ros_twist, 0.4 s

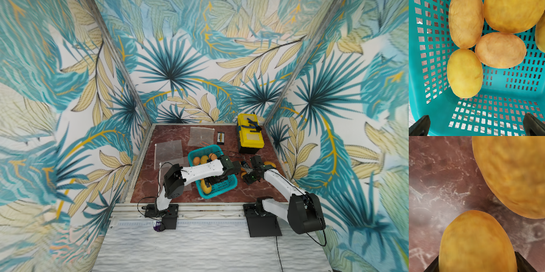R 191 -270 41, 16 9 -98, 49 -87 0, 63. L 143 -9 141, 6 20 -98, 39 -90 -16, 93. Camera -107 58 905, 62 -2 -78, -1 -100 2

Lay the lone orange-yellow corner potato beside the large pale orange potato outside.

right_twist: {linear: {x: 0.000, y: -0.001, z: 0.000}, angular: {x: 0.00, y: 0.00, z: 0.00}}
right_gripper: {position: 0.022}
left_twist: {linear: {x: 0.000, y: 0.000, z: 0.002}, angular: {x: 0.00, y: -0.01, z: 0.00}}
left_gripper: {position: 0.093}
